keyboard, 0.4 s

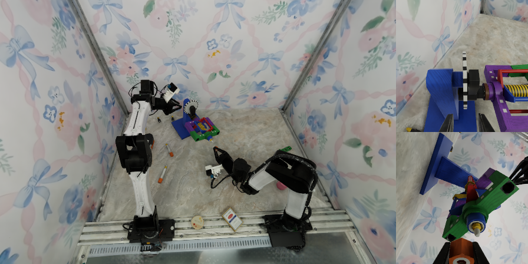R 101 732 461, -51 7 86, -41 -90 -17, 21. L -101 599 656, 75 49 45, 52 -1 -86, 25. Camera 859, 1 78 62, 100 -1 0

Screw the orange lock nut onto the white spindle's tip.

R> a2 x21 L> x1
